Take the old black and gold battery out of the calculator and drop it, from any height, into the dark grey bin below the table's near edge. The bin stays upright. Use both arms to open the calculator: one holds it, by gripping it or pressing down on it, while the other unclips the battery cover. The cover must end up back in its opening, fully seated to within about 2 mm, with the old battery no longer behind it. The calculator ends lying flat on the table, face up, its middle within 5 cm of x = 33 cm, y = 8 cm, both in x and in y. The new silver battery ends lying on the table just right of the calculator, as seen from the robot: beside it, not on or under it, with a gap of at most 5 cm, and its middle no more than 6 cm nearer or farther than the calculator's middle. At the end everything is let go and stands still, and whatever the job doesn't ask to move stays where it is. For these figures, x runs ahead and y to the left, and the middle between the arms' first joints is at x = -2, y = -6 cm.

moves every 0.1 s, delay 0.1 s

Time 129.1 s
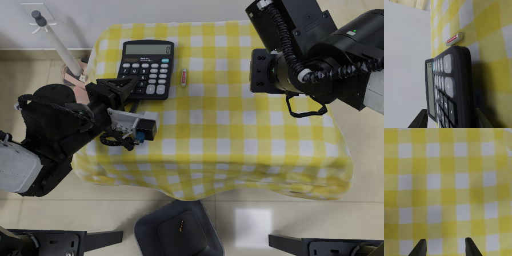C571 R536610316503587548600499496039 L472625316556539573496589456045

L499495481
L500490485
L499489488
L498492489499499500500
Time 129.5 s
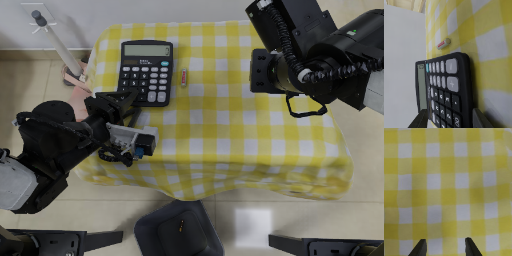C571 R536610316503587548600499496039 L471625310557539573495589455045

L497499488495499502500
L495506486491499505500
L492517482486499508500
L491515482485499509500
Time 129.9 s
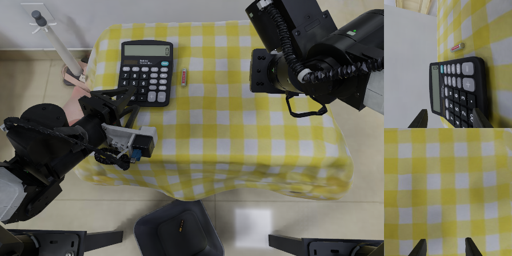C571 R536610316503587548600499496039 L472619308557536574497591458045

L491509483485499509500
L495494488490500506500
L499482493494500504500
L502475499498500501500
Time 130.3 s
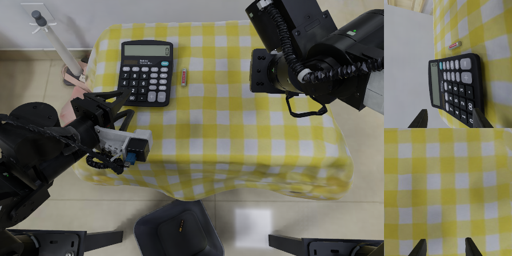C571 R536610316503587548600499496039 L470615305556540573495589455045

L504473502501500499500
L503485501
L502496500
L501500499497500501500
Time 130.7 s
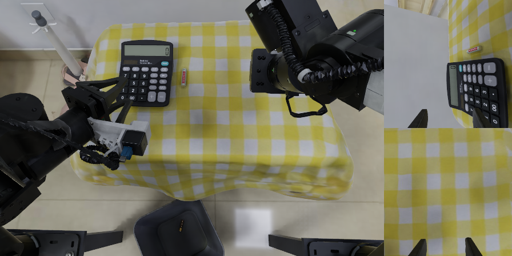C571 R536610316503587548600499496039 L471607306557535574498591459045

L501500499497500501500
L501500499497500501500
L501500499497500501500
hold
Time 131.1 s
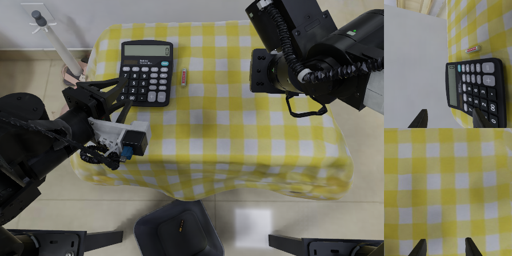C571 R536610316503587548600499496039 L471607306557536574497590458045

hold
hold
hold
hold
